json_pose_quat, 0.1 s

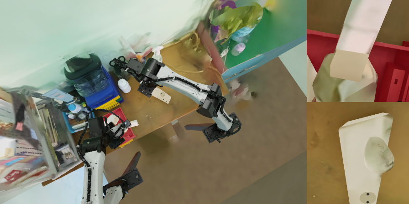R 372 -64 114, 1 1 -100, 50 -87 0, 78. L 246 190 74, 3 -29 -96, -99 -15 2, 65. Camera 189 23 928, 13 -7 -99, -48 -88 0
{"right": {"position": [0.372, -0.064, 0.114], "rotation": [0.003, -0.967, -0.257, -0.006], "gripper": 0.078}, "left": {"position": [0.246, 0.190, 0.074], "rotation": [0.104, 0.752, -0.642, 0.108], "gripper": 0.065}}

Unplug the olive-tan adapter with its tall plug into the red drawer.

{"right": {"position": [0.372, -0.063, 0.114]}, "left": {"position": [0.254, 0.190, 0.058], "rotation": [0.078, 0.757, -0.642, 0.091], "gripper": 0.064}}
